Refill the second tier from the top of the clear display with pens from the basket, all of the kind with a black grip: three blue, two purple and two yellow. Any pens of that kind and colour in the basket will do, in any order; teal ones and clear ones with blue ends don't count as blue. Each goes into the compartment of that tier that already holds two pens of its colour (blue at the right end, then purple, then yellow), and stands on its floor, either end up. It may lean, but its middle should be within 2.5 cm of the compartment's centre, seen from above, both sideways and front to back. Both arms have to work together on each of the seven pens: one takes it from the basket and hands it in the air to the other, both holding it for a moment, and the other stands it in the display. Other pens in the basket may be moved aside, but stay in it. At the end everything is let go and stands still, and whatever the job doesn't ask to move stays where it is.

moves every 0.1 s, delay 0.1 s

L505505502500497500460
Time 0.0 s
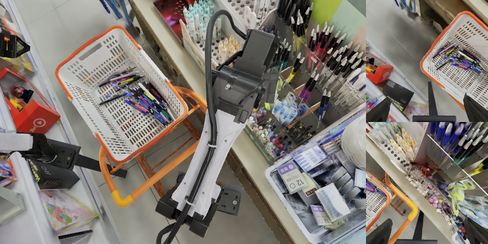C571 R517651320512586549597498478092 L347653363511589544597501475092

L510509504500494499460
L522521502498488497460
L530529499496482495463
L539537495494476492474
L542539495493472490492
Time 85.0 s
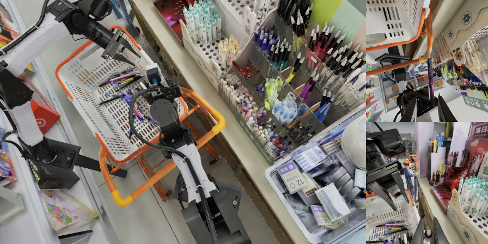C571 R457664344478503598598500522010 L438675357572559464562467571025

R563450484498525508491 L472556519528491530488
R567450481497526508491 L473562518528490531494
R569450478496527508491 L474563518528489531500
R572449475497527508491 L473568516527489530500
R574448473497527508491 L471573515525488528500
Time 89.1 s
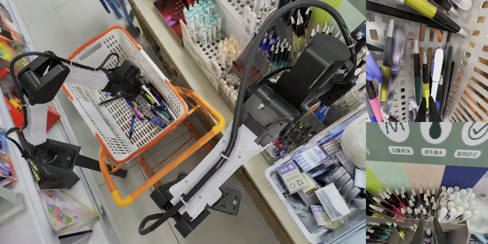C571 R565627317574543552558499418010 L416758369521595524571468563001

R496519499501500500491 L491501514500499500500
R495519499 L492501514
R495522498501500500491 L494501514501500500500
R495525499 L496500516
R495529499 L497500518
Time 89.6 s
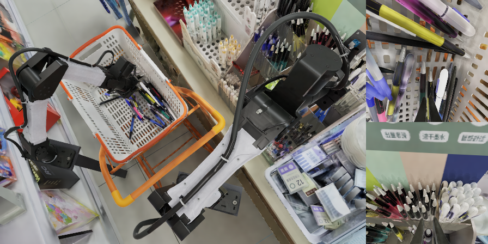C571 R565632317575541552557499418010 L410760372518595524571470564001

R495532498 L498500521502500499500
R494534498 L500499523
R493534498 L501499524503500498500
R493534498 L504497518502500498500
R493534497 L506496514502500498500
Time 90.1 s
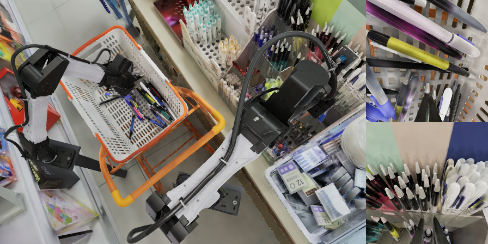C571 R565644316575541552557499418010 L405763377516596524571472565001

R494532497 L509494511502500497500
R494528498 L508493510502500497500
R494523498 L508493509502500497500
R494520498 L508494509502500497500
R494518498500500502491 L507494508
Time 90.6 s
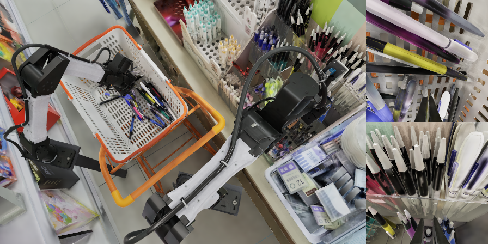C571 R564653316575542552557499418010 L406763378516595525571471564001

R494517499 L505496506
R495513499 L503502504
R495510499 L503507503499500500500
R495507499 L502510502
R495506499 L501511501
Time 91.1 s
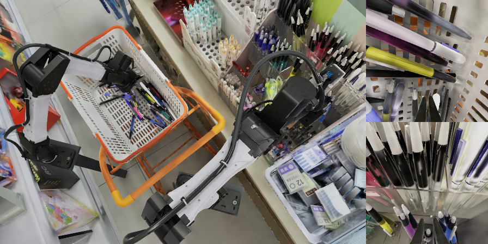C571 R564656315575543551557499418010 L408763381518595527570469564001

R496507499 L500507499
R496507499 L500504499
R497506500 L497502496498500502500
R498503500 L494503494497500503500
L492504492495500504500
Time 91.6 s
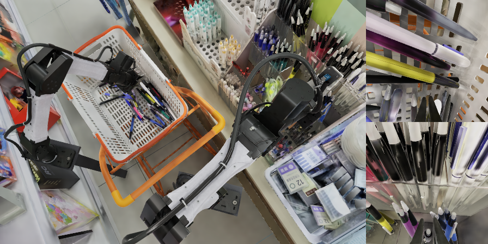C571 R563657315574543551557499418010 L408765381518595525570470564001

L491504492495500504500
L492503494496500503500
L494503494497500503500
L496503495498500502500
L497502496
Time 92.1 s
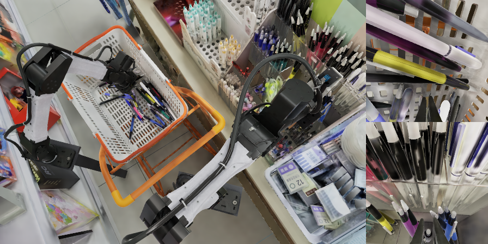C571 R563657314575543551557500418010 L406765379515596522571474566001

L497493495499500500500
L497485494500500499500
L502478489502500496500
L507471486503500494500
L514474488503500494511
L516481488502500495511
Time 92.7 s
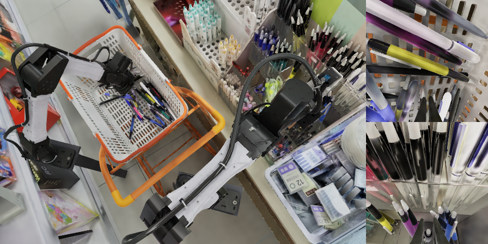C571 R563657315574543551557500418010 L406762378517596523570472565004

L512489487501500497506
L507491489
L503490492
L503490494
L503490494
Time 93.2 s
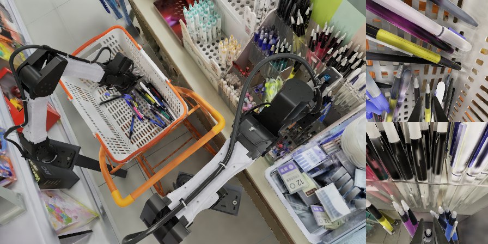C571 R563657315574543551557500418010 L408761376519595524570470565012

L503490494
L504491496
L502494498
L500498499
hold
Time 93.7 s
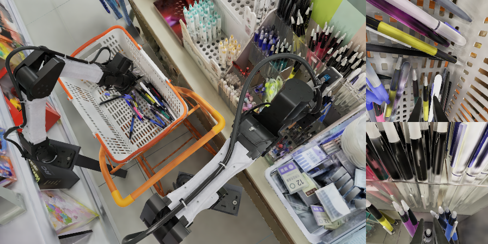C571 R563657315574543551557500418010 L409758375520595525569468565012

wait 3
L500509505499500501500
L499518510
L500517510
L500517507
L498513504
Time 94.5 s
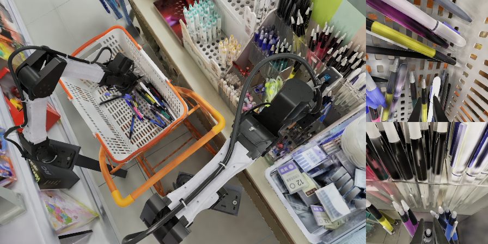C571 R563657315574543551557500418010 L410759376520595525569468565012

L499511505
L499511505
L499511505
L497509503
L497506502
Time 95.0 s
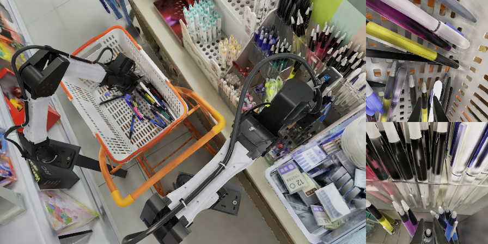C571 R563657315574543551557500418010 L410762376520595524569469565012

L500504502
L501505502499501501500
L501506501
L500506500
L499506499
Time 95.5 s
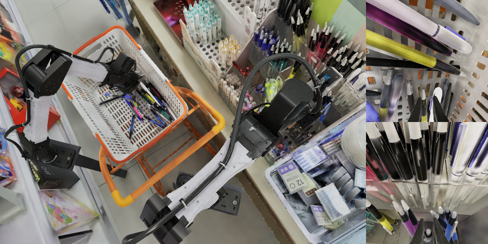C571 R563657315574543551557500418010 L410764378520595524570469565012

L499506499
L499506499
L500506499
L498505498498500502500
L496503496497500502500
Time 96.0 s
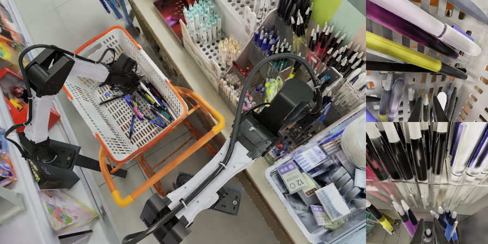C571 R563657315574543551557500418010 L410766378519596523570471565012

L494502494496500503500
L493502493496500503500
L495502495498500502500
L497501497
L500501494498501502500
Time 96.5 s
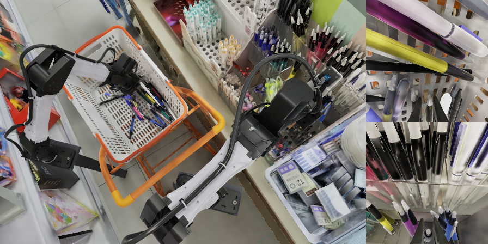C571 R563657315574543551557500418010 L409766377517596520571473565012

L503502490498502502500
L507502488499503502500
L508502487499503501500
L508503485499504502500
L507503486498503502500
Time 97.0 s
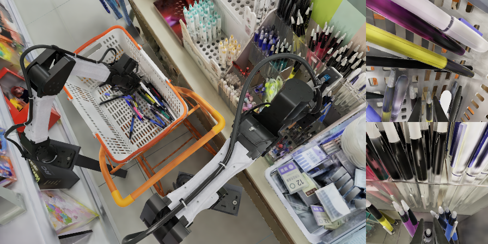C571 R563657315574543551557500418010 L411766375517596520572474564012

L503503489498502502500
L502503491
L501502492
L501502492
L501502492
L501502492
L501502493
L500502495
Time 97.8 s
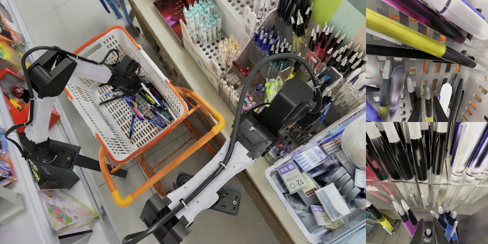C571 R563657315574543551557500418010 L413766374517597519574475563012

L499502497
L498502498
L498502498
L498502499
L498502499
L498502499
L498502499
L498502499
L498501499
L498501499
L498501499
L499503499
L499504499
L499503499
L499503499
R500500500499500500514 L499503499500500501487
R500500500499500500512 L499503499500500501487
